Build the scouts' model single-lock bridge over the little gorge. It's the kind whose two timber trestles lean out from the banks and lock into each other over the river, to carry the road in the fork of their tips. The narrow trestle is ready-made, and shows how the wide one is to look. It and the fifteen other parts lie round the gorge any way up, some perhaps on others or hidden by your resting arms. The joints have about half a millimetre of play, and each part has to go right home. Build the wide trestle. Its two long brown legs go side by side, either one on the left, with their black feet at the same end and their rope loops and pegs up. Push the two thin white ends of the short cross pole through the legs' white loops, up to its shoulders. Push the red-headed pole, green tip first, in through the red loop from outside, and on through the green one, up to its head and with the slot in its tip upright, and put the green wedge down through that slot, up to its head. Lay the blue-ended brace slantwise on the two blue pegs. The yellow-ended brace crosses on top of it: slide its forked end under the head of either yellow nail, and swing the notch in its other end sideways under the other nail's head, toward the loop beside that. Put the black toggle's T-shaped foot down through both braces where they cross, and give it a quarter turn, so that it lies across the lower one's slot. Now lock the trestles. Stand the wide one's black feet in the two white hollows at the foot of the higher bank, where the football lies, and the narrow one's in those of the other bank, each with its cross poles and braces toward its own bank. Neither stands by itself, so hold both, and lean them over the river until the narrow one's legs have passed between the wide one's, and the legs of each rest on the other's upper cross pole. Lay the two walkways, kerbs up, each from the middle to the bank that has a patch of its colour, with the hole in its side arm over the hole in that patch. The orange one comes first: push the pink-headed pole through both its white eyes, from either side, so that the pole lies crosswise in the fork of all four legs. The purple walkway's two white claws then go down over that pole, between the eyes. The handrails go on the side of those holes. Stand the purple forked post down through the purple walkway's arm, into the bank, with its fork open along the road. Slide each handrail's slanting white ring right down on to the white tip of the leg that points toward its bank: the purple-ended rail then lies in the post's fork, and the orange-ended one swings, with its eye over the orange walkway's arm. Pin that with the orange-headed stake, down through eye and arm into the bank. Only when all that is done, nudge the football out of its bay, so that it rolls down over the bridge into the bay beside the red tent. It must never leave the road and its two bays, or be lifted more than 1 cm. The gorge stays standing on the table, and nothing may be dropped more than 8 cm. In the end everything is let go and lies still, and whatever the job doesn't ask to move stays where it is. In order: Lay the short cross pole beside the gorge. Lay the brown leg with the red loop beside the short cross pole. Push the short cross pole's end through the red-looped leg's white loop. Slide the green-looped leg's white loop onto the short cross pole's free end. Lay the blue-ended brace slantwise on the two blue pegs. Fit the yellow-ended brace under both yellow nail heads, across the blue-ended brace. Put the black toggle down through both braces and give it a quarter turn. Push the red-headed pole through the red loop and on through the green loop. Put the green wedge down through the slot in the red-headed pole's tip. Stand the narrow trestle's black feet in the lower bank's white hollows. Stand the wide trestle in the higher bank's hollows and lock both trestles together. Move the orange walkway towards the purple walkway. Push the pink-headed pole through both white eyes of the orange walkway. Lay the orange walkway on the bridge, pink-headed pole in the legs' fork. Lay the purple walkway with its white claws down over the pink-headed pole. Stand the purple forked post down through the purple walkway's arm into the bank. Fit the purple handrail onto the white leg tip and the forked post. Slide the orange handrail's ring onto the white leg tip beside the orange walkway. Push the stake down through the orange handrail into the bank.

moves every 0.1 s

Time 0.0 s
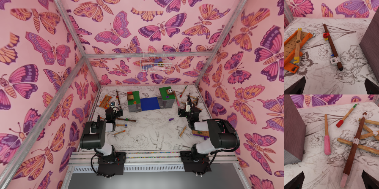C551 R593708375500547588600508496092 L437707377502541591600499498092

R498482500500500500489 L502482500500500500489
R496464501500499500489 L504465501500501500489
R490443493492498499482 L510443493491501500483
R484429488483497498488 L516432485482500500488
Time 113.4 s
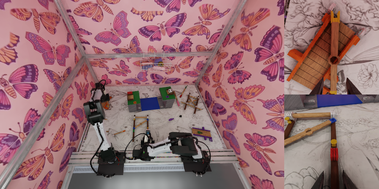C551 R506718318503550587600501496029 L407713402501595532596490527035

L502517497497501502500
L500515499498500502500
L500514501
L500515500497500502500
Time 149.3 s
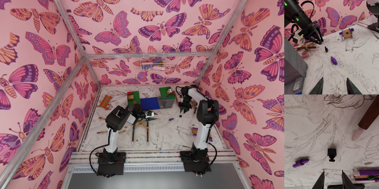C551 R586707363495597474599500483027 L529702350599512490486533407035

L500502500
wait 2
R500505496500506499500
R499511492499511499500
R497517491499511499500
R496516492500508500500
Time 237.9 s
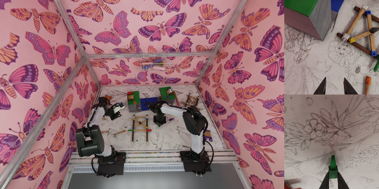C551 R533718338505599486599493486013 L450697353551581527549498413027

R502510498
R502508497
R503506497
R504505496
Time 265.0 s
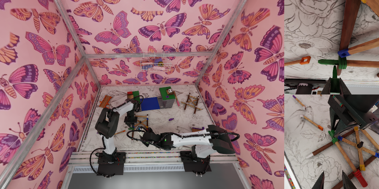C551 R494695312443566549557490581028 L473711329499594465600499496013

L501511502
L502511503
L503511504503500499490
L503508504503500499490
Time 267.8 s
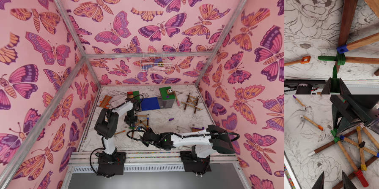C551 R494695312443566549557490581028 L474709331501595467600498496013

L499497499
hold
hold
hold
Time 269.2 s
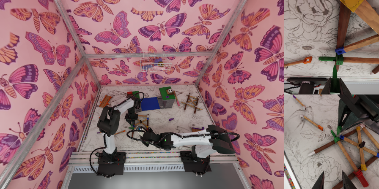C551 R494695312443566549557490581028 L475708334499593464600498493013

L501505496495501499490
L501505496496501499490
L501505497496501499490
L501503498
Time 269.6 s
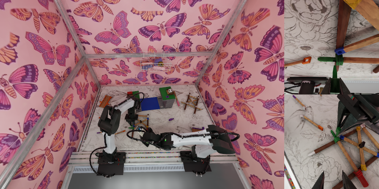C551 R494695312443566549557490581028 L475709333499592461600497492013

L500502499
hold
hold
hold
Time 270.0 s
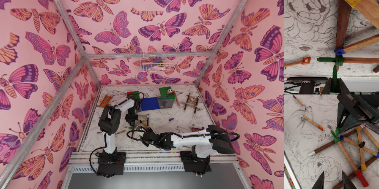C551 R494695312443566549557490581028 L475709333500592460600497492013

hold
L499504498499500501490
L498508497
L498508496
L498509497
L499511499
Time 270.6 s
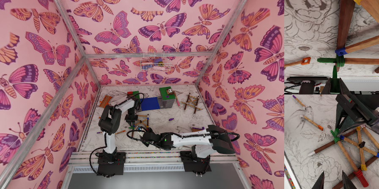C551 R494695312443566549557490581028 L474710332499591459600497492013

L500512501
L500513501
L500513502
L501513503503500500490
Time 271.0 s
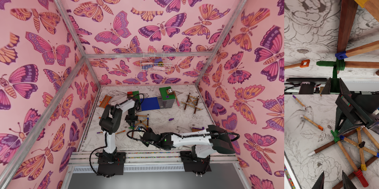C551 R494695312443566549557490581028 L474712332499591458600498492013

L501512504503500499490
L501510504503500499490
L501507504
L501506503
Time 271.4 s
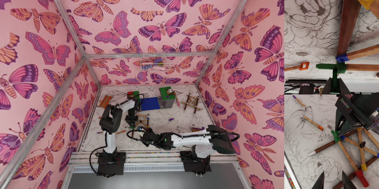C551 R494695312443566549557490581028 L474713332499591458600497492013

L501506503
L501506503
L501506502
L500504502
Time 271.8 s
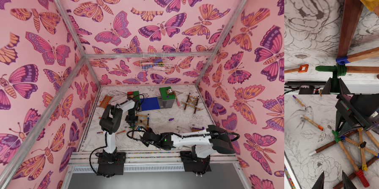C551 R494695312443566549557490581028 L475714333500591459600497492013

L500502501
hold
hold
hold
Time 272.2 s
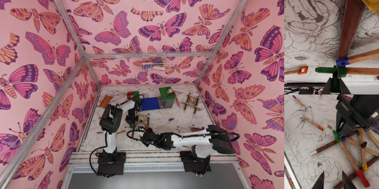C551 R494695312443566549557490581028 L475715333500592460600497492013

hold
L500493501501500500490
L501487503503500499490
L501484503
L501480502502500500490
L501481503501500500490
L500483503500500501490
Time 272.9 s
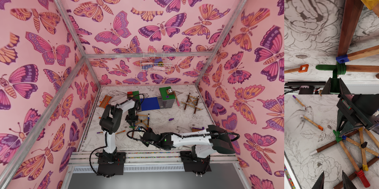C551 R494695312443566549557490581028 L475713334500592460600497492013

L500486504
L499488504
L499491503
L498493502
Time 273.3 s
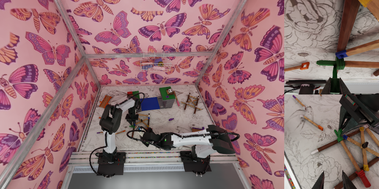C551 R494695312443566549557490581028 L476711335500592461600496492013

L498494501
L498494501
L498494500
L498494500
L498495500
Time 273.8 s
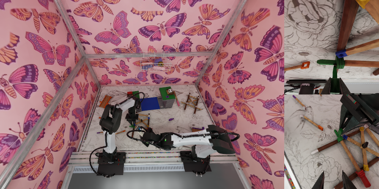C551 R494695312443566549557490581028 L476711335500592461600497492013

L498497499
L499498499
hold
hold
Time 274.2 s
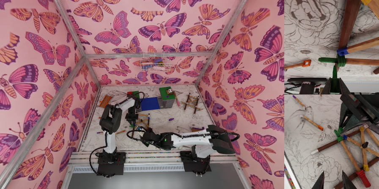C551 R494695312443566549557490581028 L475710335499592460600497492013

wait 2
L502501502
L503501504
L503501504
L503500503
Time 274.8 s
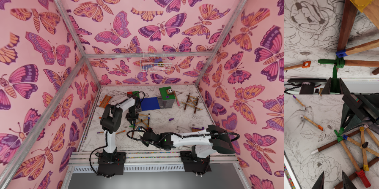C551 R494695312443566549557490581028 L476710336499592460600497492013

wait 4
L500502497
L500504495498501500490
L500505495
L499505496
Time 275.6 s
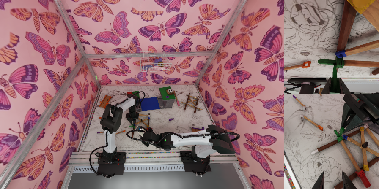C551 R494695312443566549557490581028 L476710336499592460600498492013

L499505496
L500505499500500500490
L500504500501499499490
L500504500
L500504500
L501504499
L501504499
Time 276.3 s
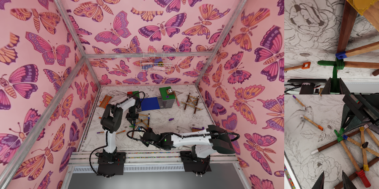C551 R494695312443566549557490581028 L476711336499592460600498492013

L501503499
hold
hold
hold
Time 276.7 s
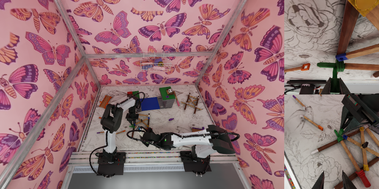C551 R494695312443566549557490581028 L476712336499592460600497492013

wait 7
L500501499500500500490
L500503498
L500505498
L500505500
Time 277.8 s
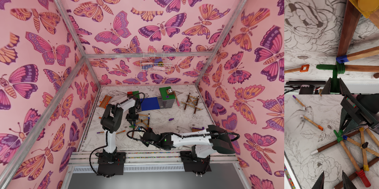C551 R494695312443566549557490581028 L476713336500592460600497492013

L500505501
L499505502
L500506502
L500506503
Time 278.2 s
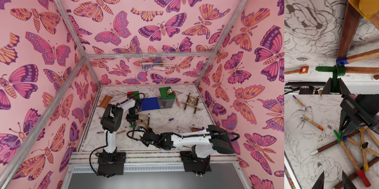C551 R494695312443566549557490581028 L476714336500592460600497492013

L500506503
L500505502
L500505502
L500505502
L499505502
L500505502
L500505502
L500504501
L499503501
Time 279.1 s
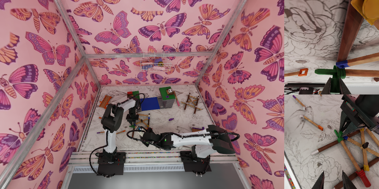C551 R494695312443566549557490581028 L476715336500592460600497492013

hold
hold
hold
hold
L501499501
L503498503501501500490
L501499501
L500501500500500501490
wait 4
L499501500500500500516
L500501500500500500516
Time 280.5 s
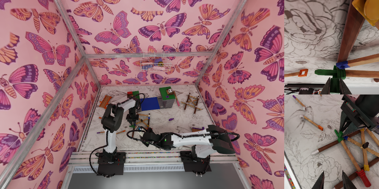C551 R494695312443566549557490581028 L476715336500592460600497493020

L500501500500500500513
hold
L499499498
L499499498
L499499498
L499499498
L499499498
L499499498
L499499498
L499499499
hold
L499499499
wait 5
R508498515501502497500 L501488500501501500500
R517495530502503494500 L502478503502501499500
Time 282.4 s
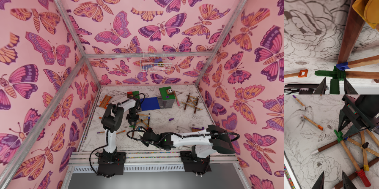C551 R494695314444567549558489581028 L476715336499591459600497493027

R531498546502503487500 L502465503503500498500
R540499555502502482500 L505454507506499497500
R547505555500500477500 L513453510514491492500
R552510552497497474500 L520457511520483487500
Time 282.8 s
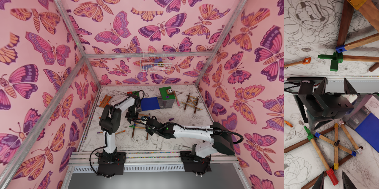C551 R507694333458573554561478576028 L476705336502593464600496496027

R557510548494496474500 L529465514525476481500
R560508545492495474500 L536471521528472476500
R562507540490493476500 L543473529529471470500
R564507536487493477500 L548471535529472466500
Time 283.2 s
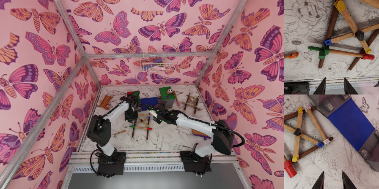C551 R526691352475581552558469575028 L482698336524596489596478518027

R567509531484492479500 L549464535529474461500
R568508528483492481500 L551457536529476458500
R569508522481491485500 L549448531528479454500
R569507519480491488500 L548439528528482451500
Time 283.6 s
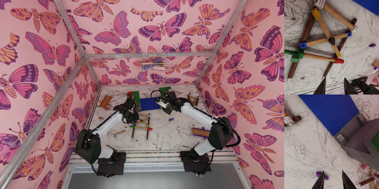C551 R549689366489589544554469578028 L490693339552584517577446533027

R569508514479491491500 L543431520527486448500
R569509511479491494500 L540424513526490446500
R568511507479491497500 L534421503525496447500
R568512506480491500500 L530418495525500449500
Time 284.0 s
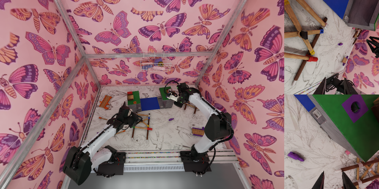C551 R574687376494594532552476582028 L496685337576554537543416533027

R567516504481491504500 L523422489524504454500
R565519504482491506500 L518425485524506458500
R562526503484491509500 L513431486522507465500
R559531504486492510500 L510435485521508471500
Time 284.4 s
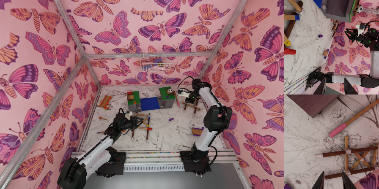C551 R599690383491597523552485584028 L499677332588526541516405527027

R552538504488492511500 L509441491520507478500
R547543504490493512500 L508448494518506483500
R534545504491494511500 L507455497516504487500
R525544503493494511500 L506460498515504490500
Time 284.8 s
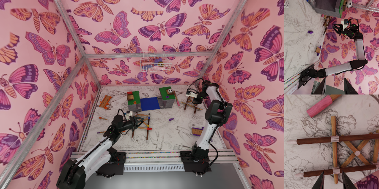C551 R619701388486597518552492585028 L499673330590516540507403523027

R514538501494495510500 L505463498515504491500
R509533501495496509500 L504463498515503491500
R501523499496497507500 L504465499514503492500
R497516496496498506500 L503469500513502493500
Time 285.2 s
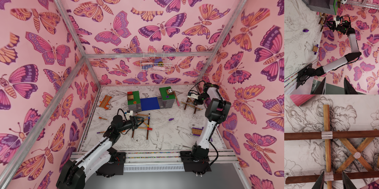C551 R623709391482597517549494587028 L500669330592511538504402519027

R494511493496498506500 L502475501511501495500
R494510492495499506500 L502480502509500496500
R493511491495499506500 L501484502507500497500
R494511491494500506500 L501488502505500498500
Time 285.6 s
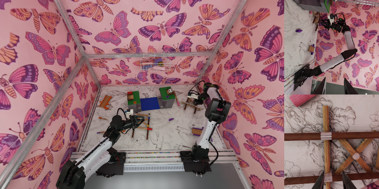C551 R623709391481597517548494587028 L501665329592505538501401512027

R494510490494500506500 L500493502503499499500
R496509491495500505500 L499498502
R498504493497500503500 L499502501
R499500497 L499502501
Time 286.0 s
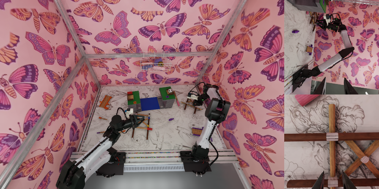C551 R622711389477596513549500587028 L501663330593503538500400510027

R499500498 L499502501
L499502501
L499502501
L499503501
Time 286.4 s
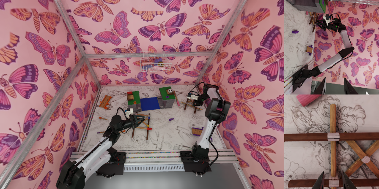C551 R622711389477596513548500587028 L501663330592503538500400509027

L500503501
L500503501
L500503501
L500503500
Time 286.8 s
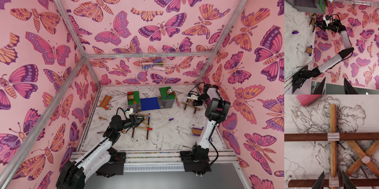C551 R622711389477596513548500587028 L501663330592503539500400509027

L500503500
R495507501498499498500 L500503500
R492512501497499497500 L500502500
R491515501496499497500
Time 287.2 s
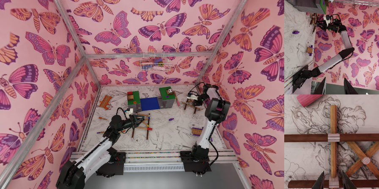C551 R621712389477596512548500588028 L501663330592504539500400510027

R493519501496499497500
R497520501497500497500
R500520500498502497500
R501518501498502497500
